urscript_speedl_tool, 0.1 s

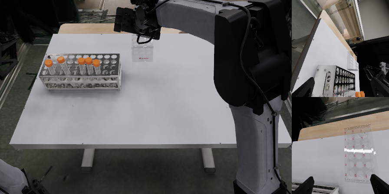R -35 430 579, -25 70 67, 96 29 6, 92. L -392 436 479, 48 33 81, 44 -89 10, 94. Camera 570, 0 82 58, 100 0 0

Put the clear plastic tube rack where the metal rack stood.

speedl(in_tool([0.016, 0.004, 0.057, -0.22, -0.02, -0.19]), a=5) # right
rq_move(1) # right
speedl(in_tool([-0.005, -0.005, 0.001, 0.00, -0.02, -0.04]), a=5) # left
rq_move(1) # left
